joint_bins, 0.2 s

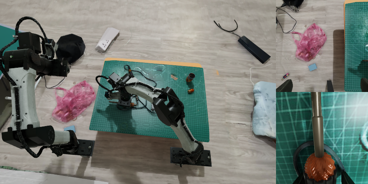R joints 54 132 107 -63 -3 -32, 263 62 21, -1 6 -100, 100 -7 -1, 50. L joints 13 78 99 -84 6 11, 280 358 302, 46 0 -89, 2 -100 1, 94. Camera -133 -30 942, 46 2 -89, 8 -100 2

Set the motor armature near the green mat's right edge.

128 129 130 126 127 129 23 128 128 128 128 128 128 255
